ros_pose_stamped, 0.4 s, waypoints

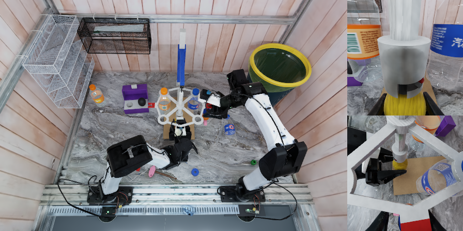R 308 -130 239, 11 66 -74, 99 -13 4, 41. L 312 -15 134, 100 3 -5, 3 -100 1, 44. Camera -130 20 947, 50 -1 -86, -1 -100 1
right_pose: {position: {x: 0.3077, y: -0.1302, z: 0.2388}, orientation: {x: -0.696, y: -0.621, z: -0.281, w: 0.224}}
right_gripper: {position: 0.0414}
left_pose: {position: {x: 0.3122, y: -0.0148, z: 0.1336}, orientation: {x: -0.725, y: -0.017, z: -0.689, w: 0.007}}
left_gripper: {position: 0.0439}

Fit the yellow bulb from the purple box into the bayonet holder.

right_pose: {position: {x: 0.3009, y: -0.1293, z: 0.2380}, orientation: {x: -0.697, y: -0.620, z: -0.270, w: 0.237}}
right_gripper: {position: 0.0618}
left_pose: {position: {x: 0.3135, y: -0.0006, z: 0.1134}, orientation: {x: -0.733, y: -0.018, z: -0.678, w: 0.064}}
left_gripper: {position: 0.0368}
